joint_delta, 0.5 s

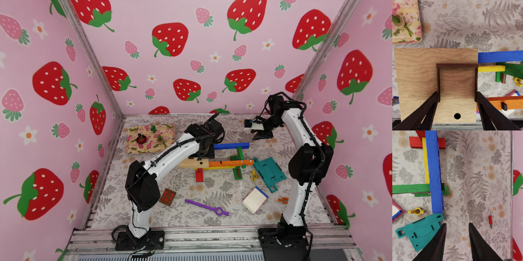R joints 0 120 118 -80 -24 -89, 431 -238 183, 13 41 -90, 99 -2 13, 41. L joints -45 111 107 -74 -13 -43, 319 40 187, 31 -1 -95, 0 -100 0, 68. Camera -107 71 893, 63 -1 -78, -2 -100 0

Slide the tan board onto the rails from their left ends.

R502524521405452456501 L499502496513494492459
